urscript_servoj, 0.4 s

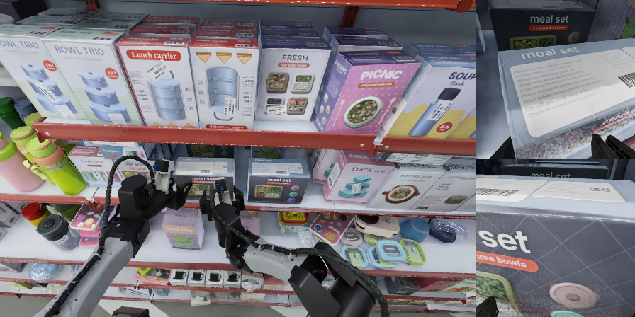R joints 47 93 44 38 33 5, 373 40 399, 96 24 -15, 24 -97 1, 93. L joints -1 64 41 3 21 -1, 370 160 438, 87 -39 -31, -36 -92 13, 58. Camera -62 -31 1005, 70 2 -72, 4 -100 2
servoj([0.8273, 1.6213, 0.7685, 0.6704, 0.5755, 0.0855]) # right
rq_move(0) # right
servoj([-0.0195, 1.1249, 0.7200, 0.0599, 0.3734, -0.0100]) # left
rq_move(97) # left

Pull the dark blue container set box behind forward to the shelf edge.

servoj([0.8419, 1.5626, 0.7332, 0.6994, 0.5811, 0.0807]) # right
servoj([0.0231, 1.0936, 0.6980, 0.0344, 0.4773, 0.0154]) # left
